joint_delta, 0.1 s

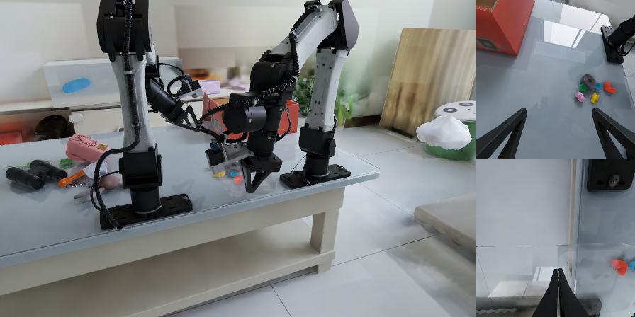R joints 115 82 51 -51 7 25, -89 12 64, 6 18 -98, 100 -2 6, 2. L joints -13 93 61 -54 45 68, 254 51 111, -10 -70 -71, -98 -5 19, 94. Camera -644 272 396, 85 -35 -39, -38 -92 0

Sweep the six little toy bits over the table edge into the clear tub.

R590526529467521597498 L474519467513570571500
